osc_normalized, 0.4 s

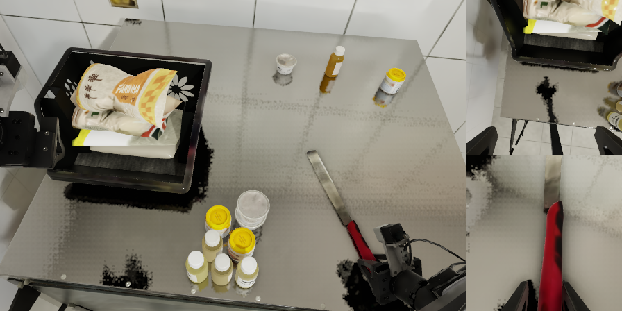R 195 -334 14, 67 26 -70, 32 -95 -5, 33. L 269 277 308, 44 1 -90, 0 -100 -1, 92. Camera -18 -3 702, 58 -5 -81, -2 -100 5

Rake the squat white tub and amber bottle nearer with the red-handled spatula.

[0.001, 0.004, 0.004, 0.002, 0.000, 0.001, 1.00, 0.000, 0.000, 0.000, 0.000, 0.000, 0.000, -1.00]
